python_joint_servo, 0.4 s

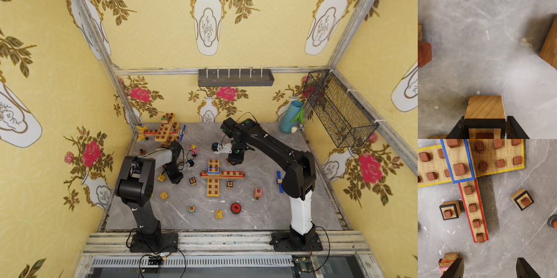R joints 37 117 112 -79 0 -42, 334 -56 168, 10 6 -99, 98 -20 8, 47. L joints -11 104 62 -47 0 46, 300 250 26, 0 1 -100, -84 -54 0, 35. Camera -141 58 882, 65 1 -76, 0 -100 -2
right.servo_j([0.644, 2.035, 1.952, -1.372, 0.009, -0.725])
right.gripper.move(0.047)
left.servo_j([-0.193, 1.814, 1.073, -0.829, -0.008, 0.811])
left.gripper.move(0.035)

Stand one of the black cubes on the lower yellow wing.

left.servo_j([-0.189, 1.826, 1.084, -0.824, 0.004, 0.823])
left.gripper.move(0.000)
